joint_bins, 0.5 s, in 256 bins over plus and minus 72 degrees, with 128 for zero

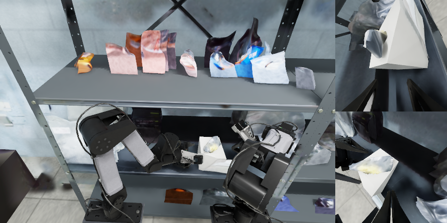R joints -39 56 37 -56 -50 -74, 218 -233 136, 61 51 -61, 66 -75 3, 3. L joints -51 89 20 45 0 63, 245 -63 76, 58 -71 -40, -57 0 -82, 62. Camera -356 14 727, 81 4 -58, 5 -100 0

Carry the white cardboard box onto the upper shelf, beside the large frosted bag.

153 153 132 143 142 132 3 125 136 134 130 126 127 171
